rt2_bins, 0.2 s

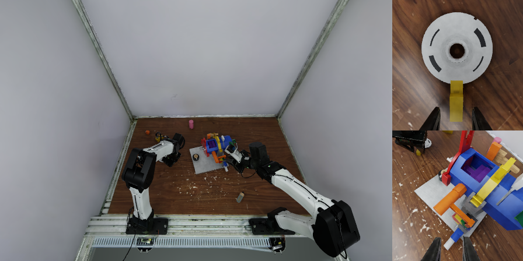R 288 -113 162, 50 62 -60, 82 -55 11, 26. L 352 226 21, 16 21 -97, 80 -60 0, 38. Camera -130 49 910, 64 2 -77, 0 -100 -2

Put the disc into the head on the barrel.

0 128 128 128 128 128 128 185 128 128 128 128 128 128 152
